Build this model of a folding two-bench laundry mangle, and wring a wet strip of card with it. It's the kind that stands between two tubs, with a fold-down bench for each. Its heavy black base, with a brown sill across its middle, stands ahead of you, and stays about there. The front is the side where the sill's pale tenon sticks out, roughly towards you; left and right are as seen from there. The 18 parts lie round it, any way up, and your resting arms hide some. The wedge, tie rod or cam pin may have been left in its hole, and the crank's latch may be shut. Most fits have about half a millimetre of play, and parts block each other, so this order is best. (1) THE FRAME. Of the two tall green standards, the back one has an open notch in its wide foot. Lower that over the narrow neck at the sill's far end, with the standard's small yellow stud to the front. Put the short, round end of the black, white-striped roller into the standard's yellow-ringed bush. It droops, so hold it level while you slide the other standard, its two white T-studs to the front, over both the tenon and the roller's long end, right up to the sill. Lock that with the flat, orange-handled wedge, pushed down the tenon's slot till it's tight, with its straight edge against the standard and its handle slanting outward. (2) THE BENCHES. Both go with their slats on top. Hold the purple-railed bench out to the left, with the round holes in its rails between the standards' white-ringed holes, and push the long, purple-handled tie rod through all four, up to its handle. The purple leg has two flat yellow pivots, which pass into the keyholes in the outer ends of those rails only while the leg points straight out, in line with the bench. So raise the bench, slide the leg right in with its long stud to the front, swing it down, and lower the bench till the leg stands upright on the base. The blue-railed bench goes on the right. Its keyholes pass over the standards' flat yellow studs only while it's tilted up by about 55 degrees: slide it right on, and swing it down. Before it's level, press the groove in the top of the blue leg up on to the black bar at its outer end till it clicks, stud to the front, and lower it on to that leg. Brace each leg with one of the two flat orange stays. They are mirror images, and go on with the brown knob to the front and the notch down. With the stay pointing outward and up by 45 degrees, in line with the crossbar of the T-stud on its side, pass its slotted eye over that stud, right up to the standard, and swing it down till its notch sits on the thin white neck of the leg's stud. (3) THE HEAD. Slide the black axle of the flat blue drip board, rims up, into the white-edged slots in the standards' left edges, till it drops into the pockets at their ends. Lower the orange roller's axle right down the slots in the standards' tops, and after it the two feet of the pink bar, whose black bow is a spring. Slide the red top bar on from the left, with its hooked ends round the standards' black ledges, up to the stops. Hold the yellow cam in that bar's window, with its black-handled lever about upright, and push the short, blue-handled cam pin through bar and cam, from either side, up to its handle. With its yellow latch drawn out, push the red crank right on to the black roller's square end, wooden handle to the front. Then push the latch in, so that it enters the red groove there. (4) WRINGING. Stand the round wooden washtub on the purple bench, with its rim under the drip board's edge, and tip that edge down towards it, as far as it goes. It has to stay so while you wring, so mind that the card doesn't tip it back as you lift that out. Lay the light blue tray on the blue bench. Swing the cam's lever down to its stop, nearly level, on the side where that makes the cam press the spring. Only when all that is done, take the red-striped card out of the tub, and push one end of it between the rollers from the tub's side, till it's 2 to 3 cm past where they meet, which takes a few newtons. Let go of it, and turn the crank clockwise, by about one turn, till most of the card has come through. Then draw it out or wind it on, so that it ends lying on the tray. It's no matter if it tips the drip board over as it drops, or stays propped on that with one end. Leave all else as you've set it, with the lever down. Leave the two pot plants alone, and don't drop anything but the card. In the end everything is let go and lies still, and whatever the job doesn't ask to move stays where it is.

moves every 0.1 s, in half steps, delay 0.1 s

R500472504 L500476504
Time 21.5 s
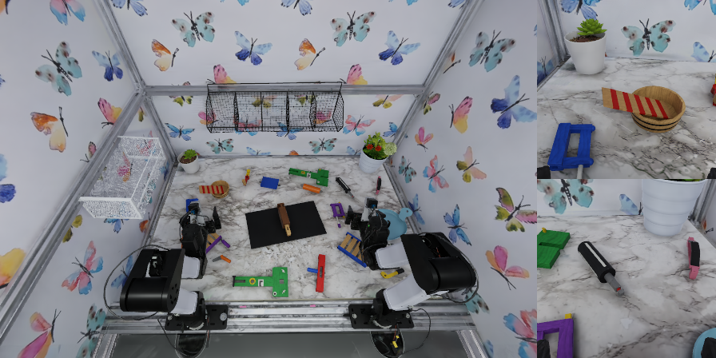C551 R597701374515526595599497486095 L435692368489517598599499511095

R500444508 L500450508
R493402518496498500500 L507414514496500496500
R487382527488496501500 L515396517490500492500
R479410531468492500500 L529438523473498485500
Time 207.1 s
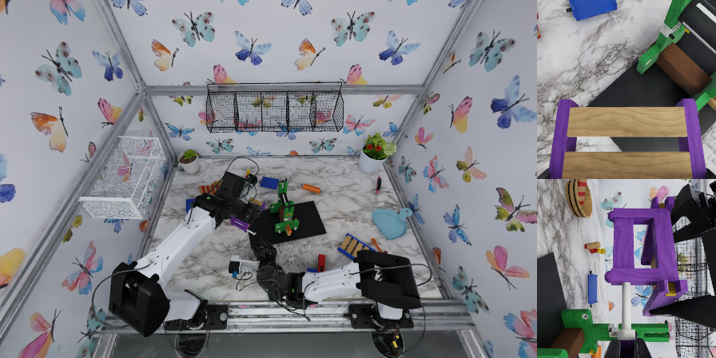C551 R491679335465513593508402517011 L483675360533580550585498447083

R490494496
R490496496
R490496496
R490494496
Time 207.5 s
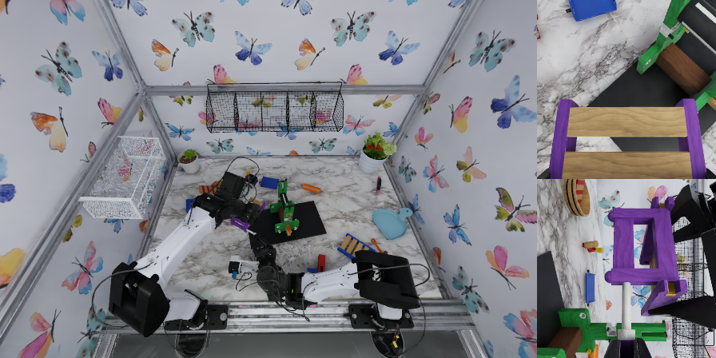C551 R491679335466512593507401515011 L483675360533580550585498447083

R492494496
R492494498
R492494498
R492494498
R494494498
R494494500
R494494500
R498498500500500502515
R502502498500500500515
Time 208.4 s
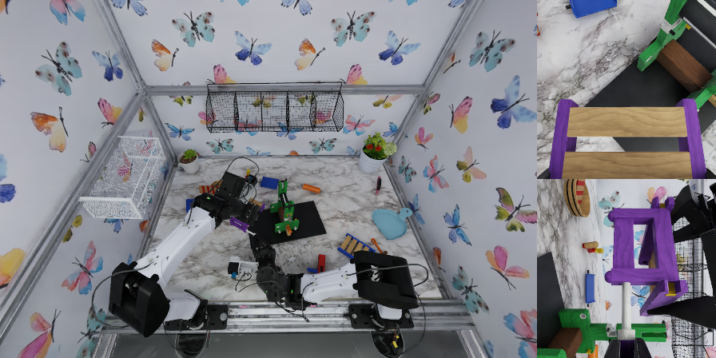C551 R490679335466511593507401515011 L483676359533581549585498447083

R504504498500500500512
R508512498 L504496506
R523514483498506494500 L504496506
R536514468498510492500 L504496506
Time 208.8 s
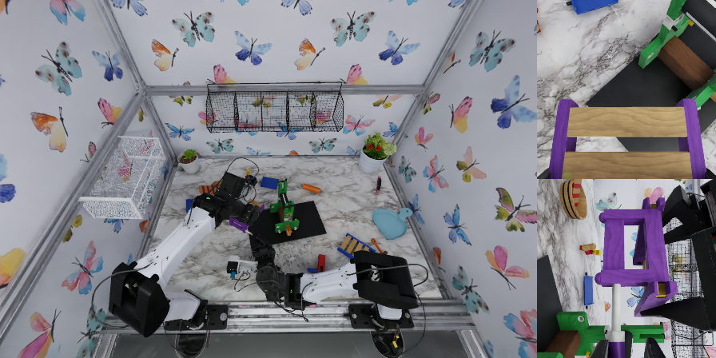C551 R490678335465510593509401514024 L482676359532582548585498447083

R537520442492506504500 L502496506
R536526422485498511500 L502496506
R535532440486498507500 L504496506
R534554454479498511500 L504496506
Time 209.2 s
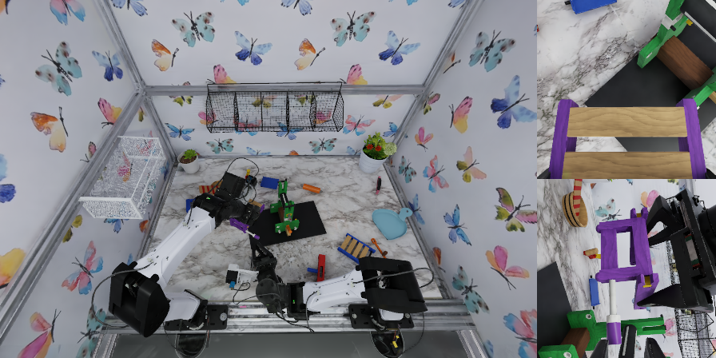C551 R490676327464510593517403516024 L482676359532582548585498447083

R530572463473500513500 L504496506
R530584461467498518518 L502496506
R530586455465498522518 L502496506
R532586453463498524509 L502496504
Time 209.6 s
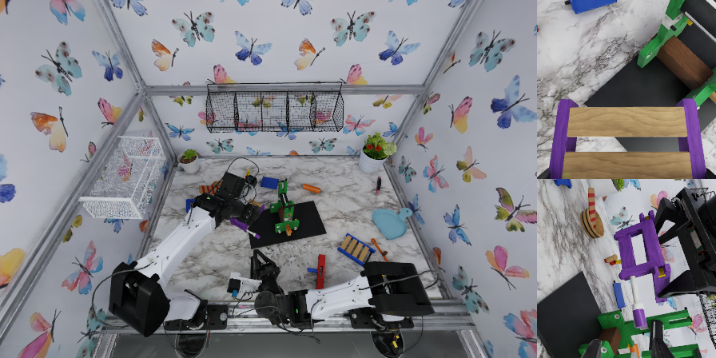C551 R490680319459514590533410529037 L482676359532582548585498447083

R534584454461498524500 L502496504
R536584456459500524500
R540584456457502522500
R546584456457504522500
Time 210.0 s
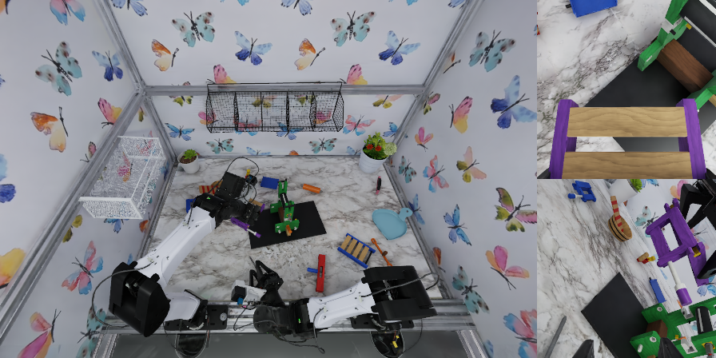C551 R490687311454521586550426545041 L483676359533581549585498447083

R550584458457506520500
R556582459457508520500
R560582461457510518500
R566580463457514518500
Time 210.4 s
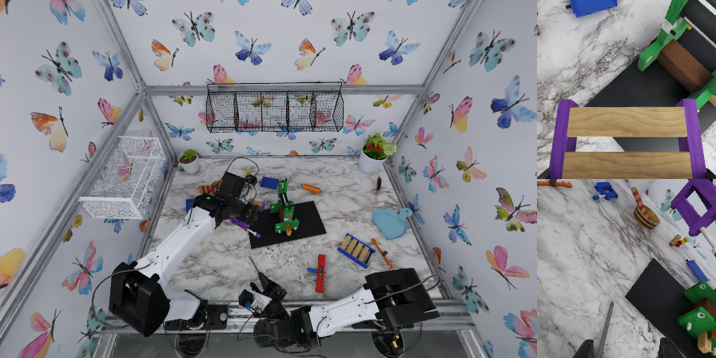C551 R491694304450530581563448558041 L483676359533581549585498447083

R570580467457516516500
R576578470457520514500
R579576472457522512500
R583572474461522510500
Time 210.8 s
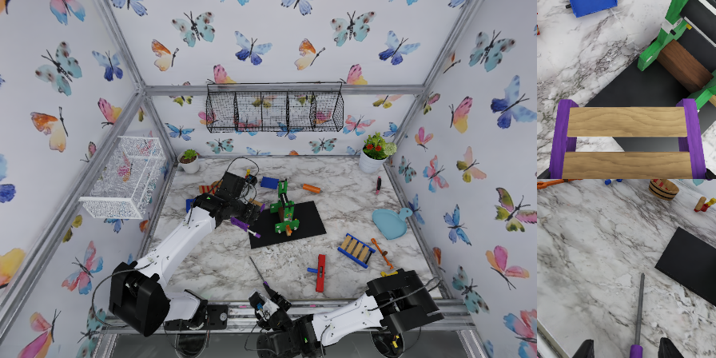C551 R494701296449538577574474562041 L483676359533581549585498447083

R585568476464524508500
R583562480468522506500
R579558482470520505500
R572550493480516497500
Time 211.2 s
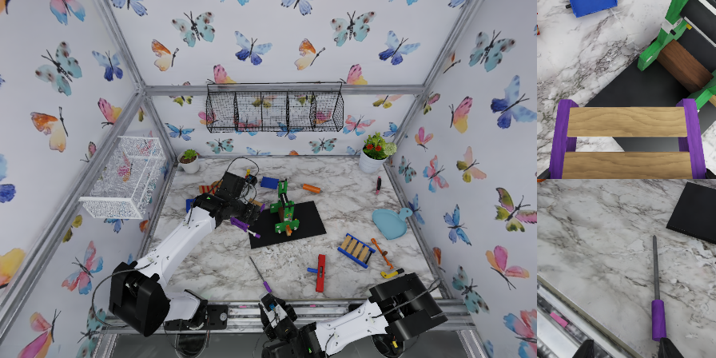C551 R498706290449546572581499558041 L483676359533581549585498447083

R561548513490512490500
R555546529499508482500
R552548535503506478500
R548546534505504478500
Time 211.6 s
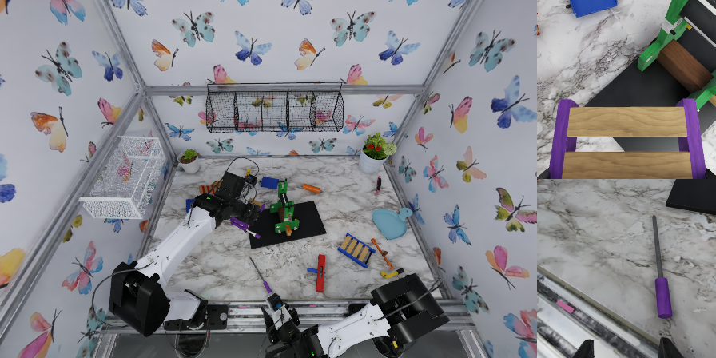C551 R500708288448549570583509555041 L483676359533581549585498447083

R547546532505504476500
R545550530505502474500
R545552530507502472500
R549554528507502472500
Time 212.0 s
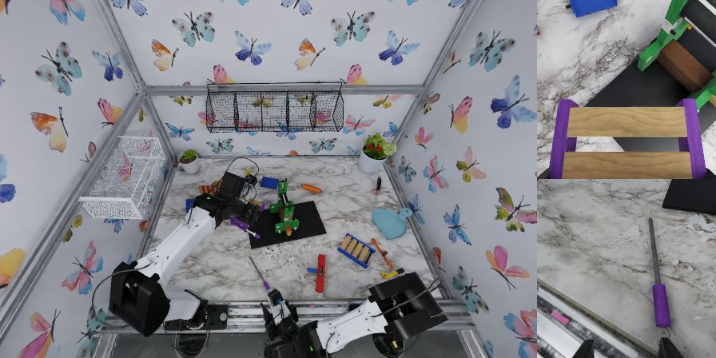C551 R499709290449549571584512552041 L483676359533581549585498447083

R551554522507500470500
R553550519507500470500
R553548519507500470500
R553548519507500470500
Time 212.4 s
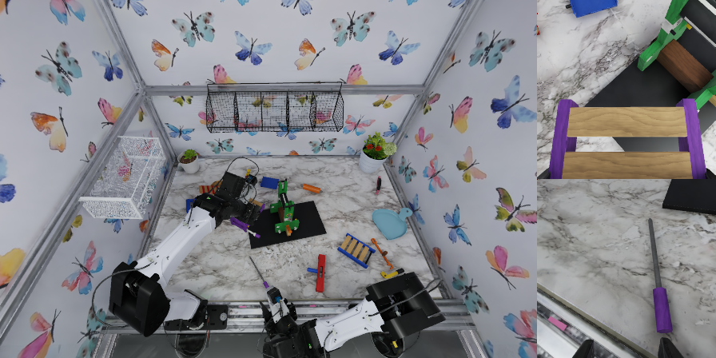C551 R498709291449549571584513552041 L483676359533581549585498447083

R553548519507500470500
R547542516507500472500
R534526510505500480500
R520512505505500486500
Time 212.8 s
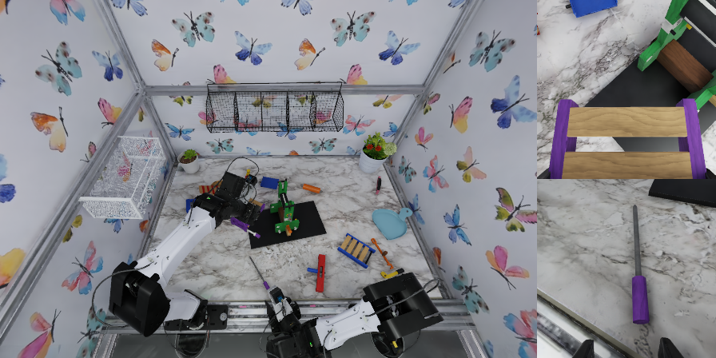C551 R503714293453551572585504552041 L483676359533581549585498447083

R512506503502500492500
R506502502
hold
hold
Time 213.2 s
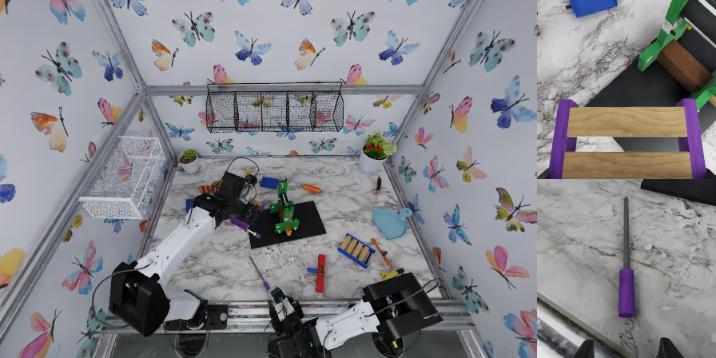C551 R505715294456553573585500552041 L483676360533581549585498447083

hold
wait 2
R491506516
R482514533500502504500
R476522541
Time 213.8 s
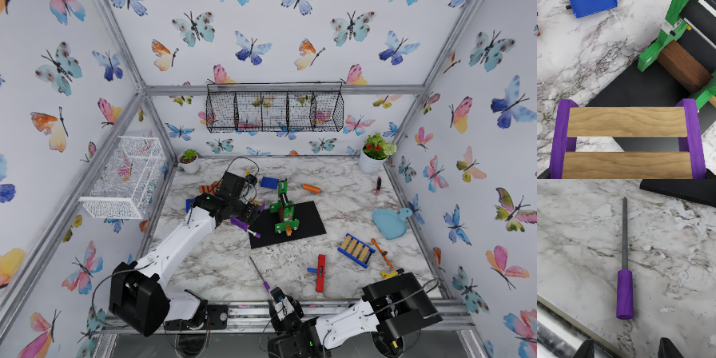C551 R505716295457553573586499552041 L483676360533581549585498447083

R470524535
R469516521500496506500
R469508511498494506500
R476500503498496508500
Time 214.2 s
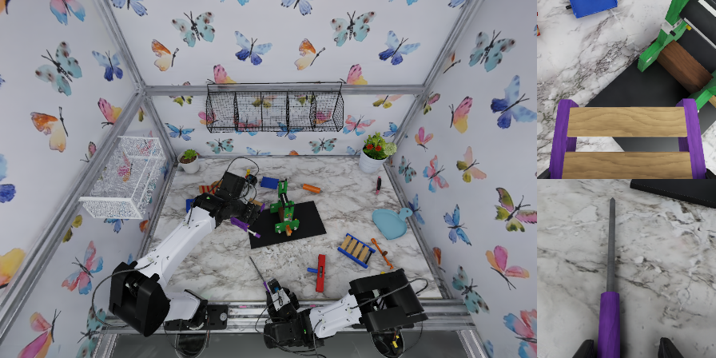C551 R503720302459553574586498550041 L483676360533581549585498447083

R484498499498496506500
R488498495498498506492
R490498496498498504492
R492500498498498504495
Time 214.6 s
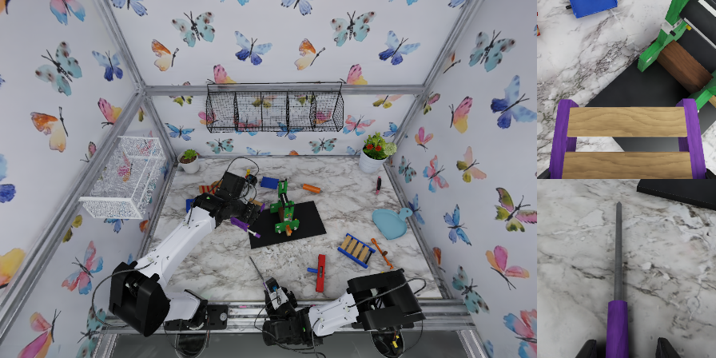C551 R502720302457553573586499551038 L483676360533581549585498447083

R492500498
R492498498
R496500500
R498500500500500502491
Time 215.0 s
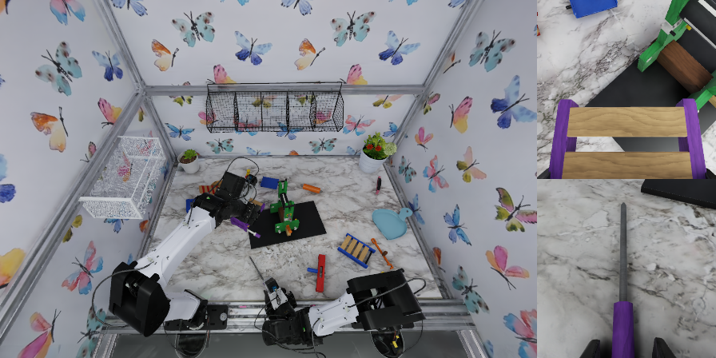C551 R501720302456553573586500552034 L483676360533581549585498447083

R500500500500500500491
R500500500500500500495
hold
hold
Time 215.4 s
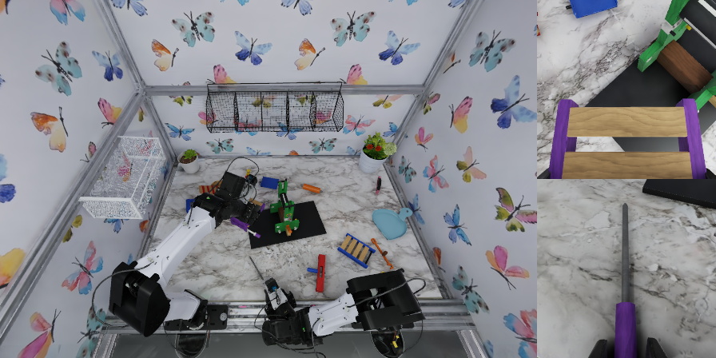C551 R501720302455552573585501552026 L483676360533581549585498447083

hold
R502500500502500500475
R502500500500500500475
R502500500500500500489
R502500500500500500489
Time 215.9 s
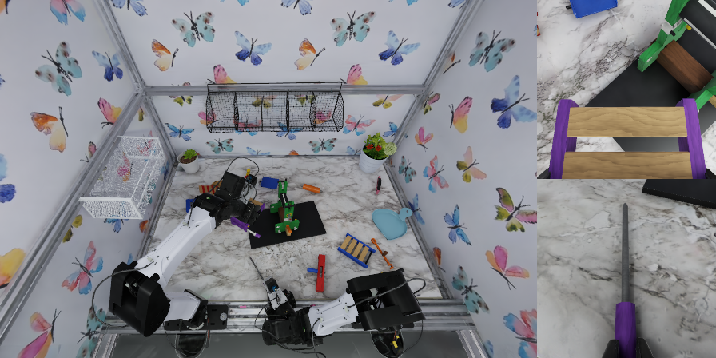C551 R501720302455552573585501552012 L483676360533581549585498447083

R502500500500500500489
R500490498
R500480498
R500468498
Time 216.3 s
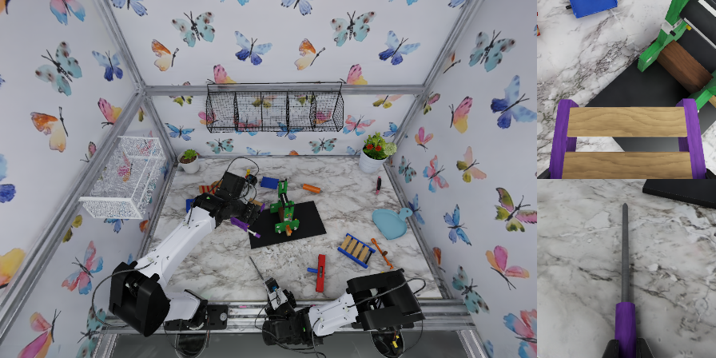C551 R501720302455552573585501552012 L483676360533581549585498447083

R500454498
R496436498
R490424496
R486436495500500506490
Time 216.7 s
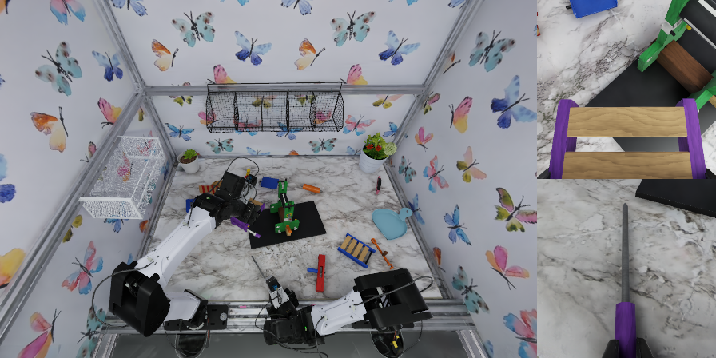C551 R502716302457553573585498552012 L483676360533581549585498447083

R488456495
R492474498
R494478498
R490476498500500506490
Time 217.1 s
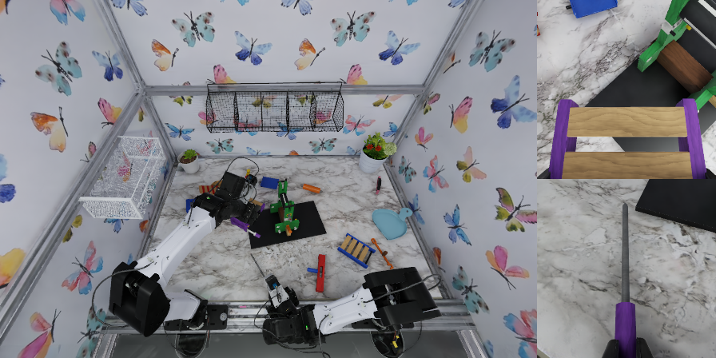C551 R502713302457553573585498552012 L483676360533581549585498447083

R488474497500500508490
R488478497500502508490
R494486500
R498496500
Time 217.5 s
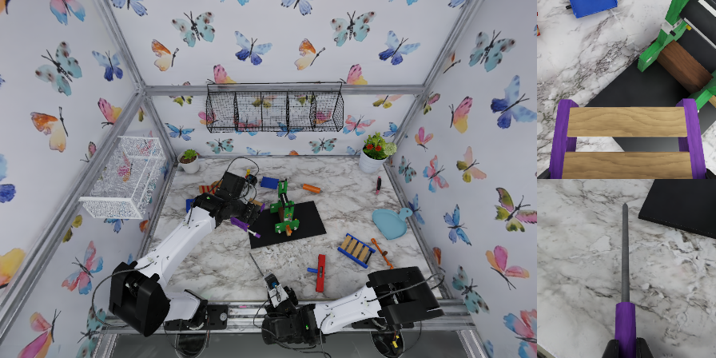C551 R501710302456553573585500552012 L483676360533581549585498447083

hold
hold
hold
hold
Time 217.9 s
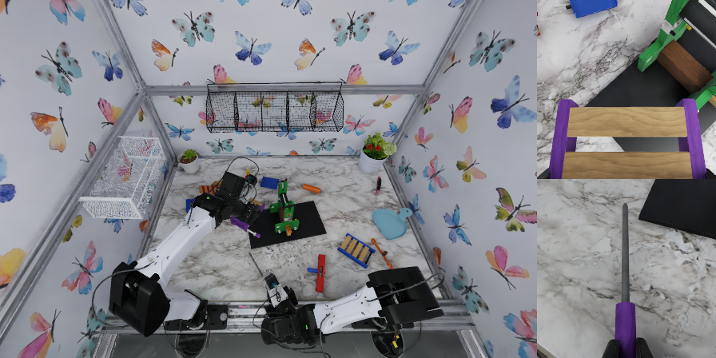C551 R501710302456553573586500552012 L483676360533581549585498447083

R500498504498502508490 L510508504502516500490
R498496506495504516490 L520518511504532502490
R498496508491508522490 L525536517504544504490
R498498508489508525490 L527550521504550504490
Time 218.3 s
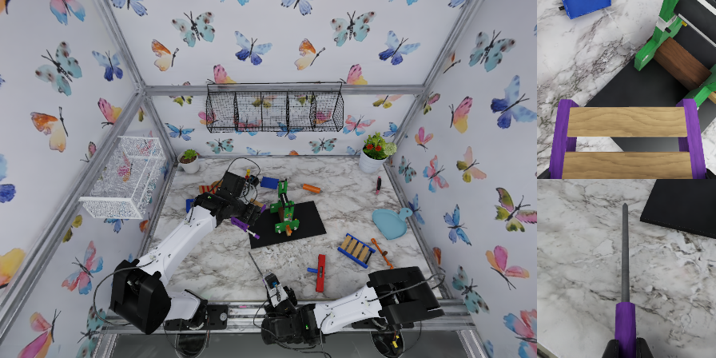C551 R500709302455552572586504551012 L484677360535582546581499442083

R509500516484512533490 L527556521506554502490
R519504527482516539490 L525560517506558500490
R527504531478518545490 L524566511506560496490
R523502529476518549490 L522570507506560496490
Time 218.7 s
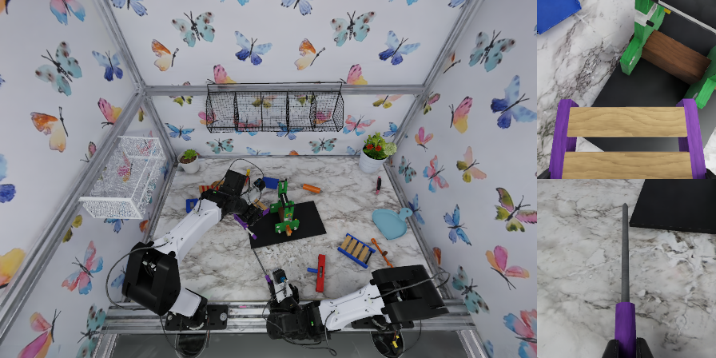C551 R503709305453549573588518544012 L487685364542582538566501424083

R523498527475516553490 L520572501506558494490
R521496525475516555490 L518570499506556492490
R527496525477514553490 L512566497504550490490
R525494521478512549490 L508562494505542488490
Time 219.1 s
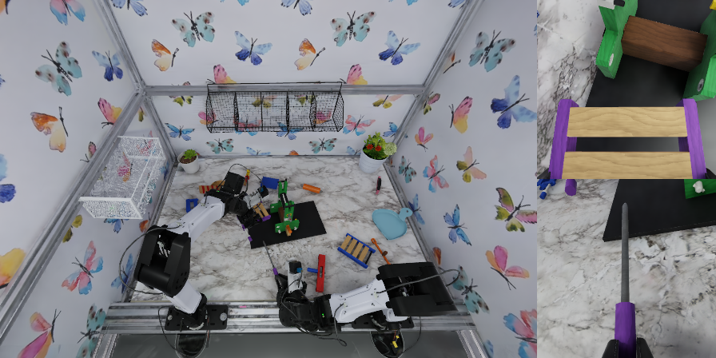C551 R509710310451545575586541531012 L488696366550582527545502411083

R515494513482506537490 L508546490502532490490
R512494509484504533490 L519532487502524490490
R512498507487504529490 L529520489500518492490
R520504509489504525490 L533520490498514492490
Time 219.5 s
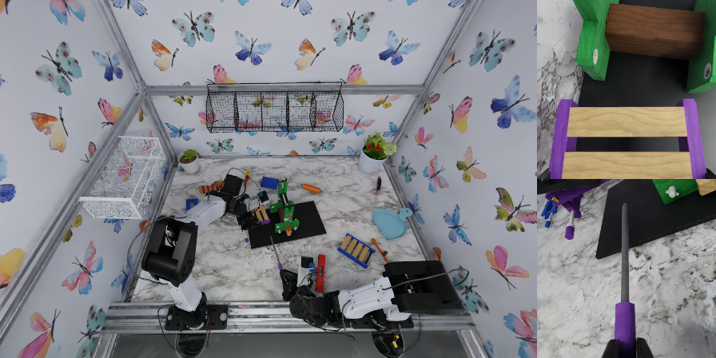C551 R513709313449541575579558522013 L489702367555580522533503406083

R516502509489502522490 L531520487496510494490
R508500504491500516490 L525514487496510494490
R504498502491498516490 L517506489498506494490
R508502500493498514490 L510506490498504494490
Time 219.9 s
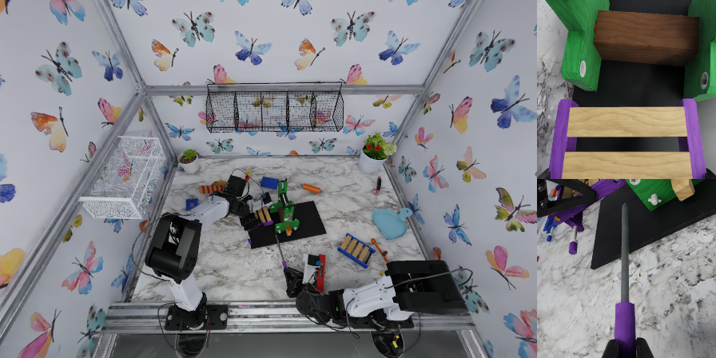C551 R515708315448539576574565517013 L492704367556580520530503405083

R514508503493498514490 L510506490496504494490
R516506503491500514490 L509506488496504494490
R510504502493498512490 L509506488496504494490
R502502498494496510490 L507508488496504496490
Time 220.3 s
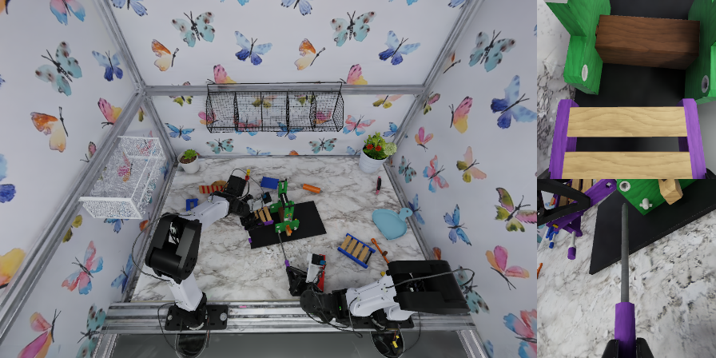C551 R518709316448538576571569514013 L492704367557579521530503405083

R498504496496496506490 L505510488496504498490
R498506496496494504490 L503510488
R498506496496494502490 L500508492
R500506496496494502490 L500504496
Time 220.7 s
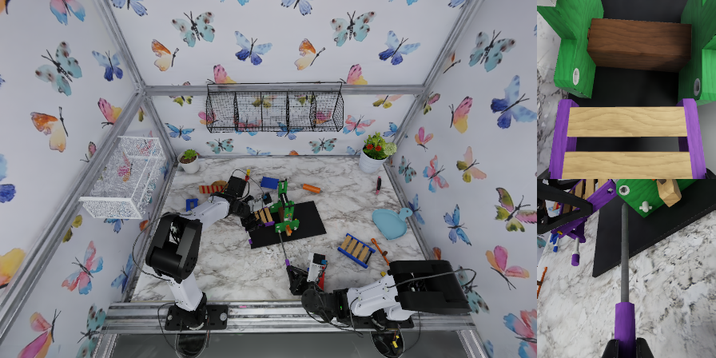C551 R518708316448537576569571513013 L493704366559579519529501404083

R500506496
R500504496
hold
hold
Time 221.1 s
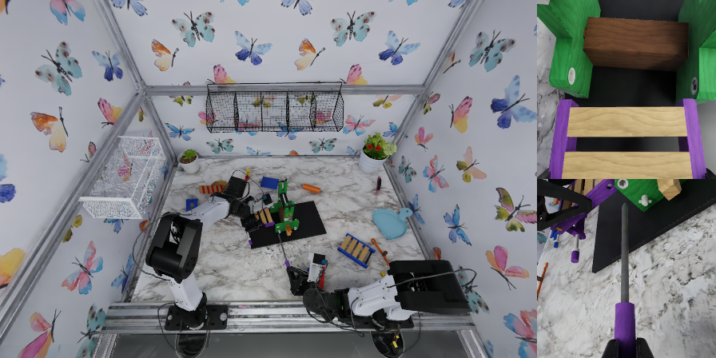C551 R518709316445538575568572513013 L493705366559579518528501404083

hold
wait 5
L506500500
L514500503
L514500501
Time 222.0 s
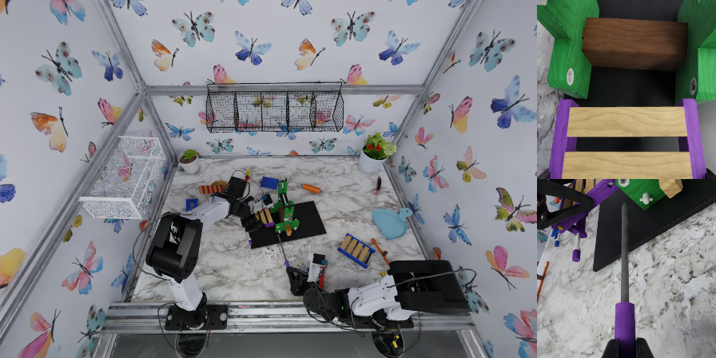C551 R518709315445538574568572513013 L494705365559579518528501404083

L510498502
L508496498
L508496498
L508496496
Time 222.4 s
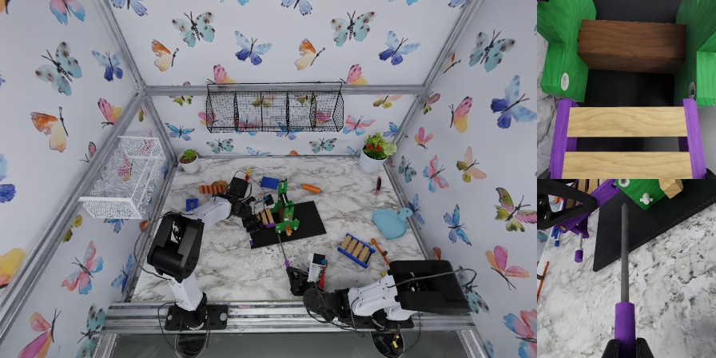C551 R518709315445538574568572513013 L495705366558579518528501404083

L508496494
L508496494
L510498494
L508498496496502498490
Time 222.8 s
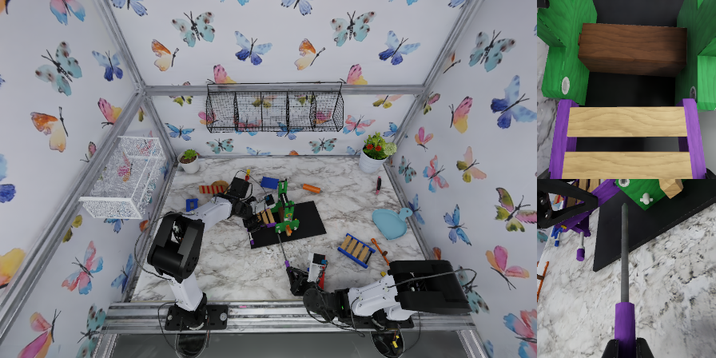C551 R518709315445538574568572513013 L495705366558579519528502404083

L506498500
L506498502496508498490
L506496504496512498490
L506492504496514498490
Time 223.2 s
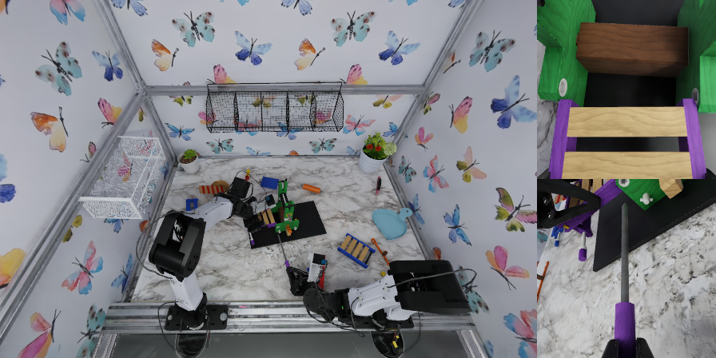C551 R518709315445538574568572513013 L496706366558579518527502404083

L504490504496516496490
L502488502496512496490
L502488500496508496490
L500488498498504496490
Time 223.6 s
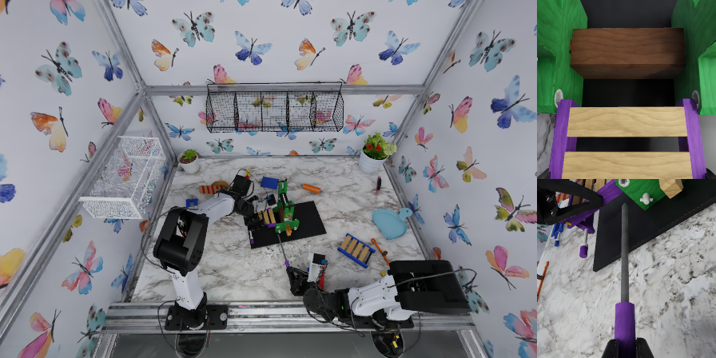C551 R518709315445538574568572513013 L497707367559580513520501402083

L500488498
L500488498
L500488498
L500488500
